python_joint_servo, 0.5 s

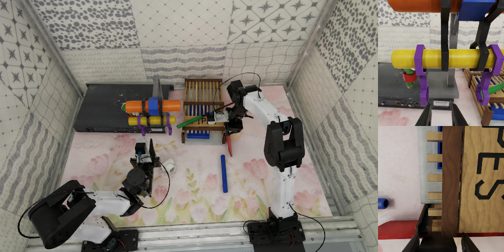R joints 13 120 103 -67 -12 -73, 413 -175 86, 3 23 -97, 100 -7 2, 47. L joints -48 80 13 72 -46 4, 305 153 188, 100 -3 4, -3 -100 1, 23. Camera -138 5 928, 57 -1 -82, -5 -100 -2
right.servo_j([0.219, 2.100, 1.806, -1.167, -0.207, -1.272])
right.gripper.move(0.047)
left.servo_j([-0.833, 1.392, 0.228, 1.261, -0.804, 0.062])
left.gripper.move(0.023)

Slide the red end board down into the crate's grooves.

right.servo_j([0.212, 2.093, 1.783, -1.163, -0.211, -1.282])
right.gripper.move(0.048)
left.servo_j([-0.825, 1.383, 0.213, 1.222, -0.783, 0.052])
left.gripper.move(0.024)
